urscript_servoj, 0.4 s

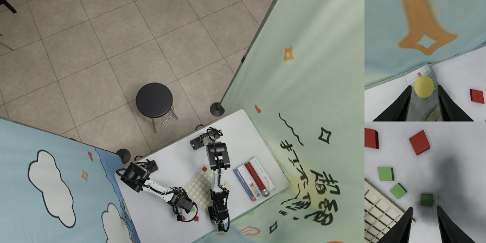R joints 32 91 51 -39 8 52, 259 -94 28, 21 -2 -98, -35 -93 -6, 46. L joints -20 111 61 6 0 0, 459 56 42, 67 -26 -70, -36 -93 0, 50. Camera 133 -10 1358, -22 11 -97, 46 89 0
servoj([0.5640, 1.5923, 0.8818, -0.6868, 0.1326, 0.9149]) # right
rq_move(131) # right
servoj([-0.3574, 1.9344, 1.0584, 0.1052, 0.0018, 0.0012]) # left
rq_move(120) # left

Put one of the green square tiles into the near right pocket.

servoj([0.5623, 1.6579, 0.8810, -0.6724, 0.1325, 0.9348]) # right
rq_move(129) # right
